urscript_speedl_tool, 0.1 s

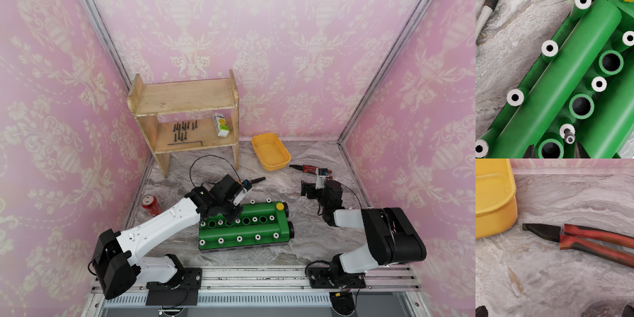R 354 797 503, -3 44 90, 100 2 3, 95. L -8 712 332, 36 87 33, 67 0 -74, 29. Camera 885, 0 77 63, 100 0 0

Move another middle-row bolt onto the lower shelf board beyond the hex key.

speedl(in_tool([0.000, 0.000, 0.000, 0.00, 0.00, 0.00]), a=5) # right
rq_move(0) # right
speedl(in_tool([-0.060, -0.011, 0.116, 0.03, 0.02, -0.07]), a=5) # left
rq_move(174) # left
